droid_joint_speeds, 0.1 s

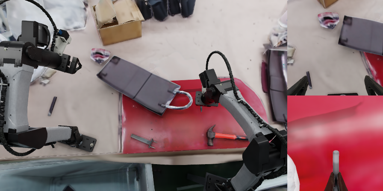R joints 32 114 92 -59 4 21, 356 -180 76, 15 2 -99, 18 -98 1, 7. L joints 12 77 98 -84 7 12, 276 424 295, 45 -2 -89, -3 -100 1, 93. Camera 1 5 884, 35 13 -93, 29 -96 -2

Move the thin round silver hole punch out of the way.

[0.57, -0.70, -0.87, 0.13, 0.11, 0.55, 1.00, 0.00, 0.00, 0.00, 0.00, 0.00, 0.00, 0.00]
